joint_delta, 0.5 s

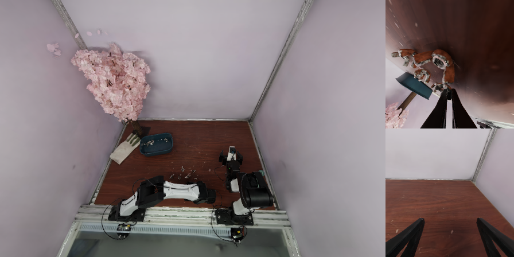R joints 3 89 11 68 10 -1, 363 -318 111, 97 -13 -22, -12 -99 7, 93. L joints -80 131 95 -72 -34 7, 152 -31 26, 49 35 -80, -87 16 -46, 9. Camera -101 -86 930, 63 3 -77, 3 -100 -1

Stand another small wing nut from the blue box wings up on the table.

R500500500500500500499 L501515497509486489491
